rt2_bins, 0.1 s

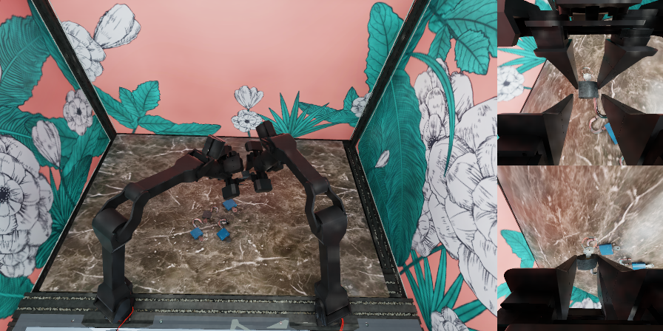R 427 -64 137, 19 46 -87, -92 -22 -32, 29. L 419 -35 139, 37 -64 -67, -93 -21 -32, 43. Camera -146 -57 876, 64 -1 -77, 1 -100 2

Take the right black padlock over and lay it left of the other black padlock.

0 128 128 128 128 128 128 255 128 127 127 128 128 128 126
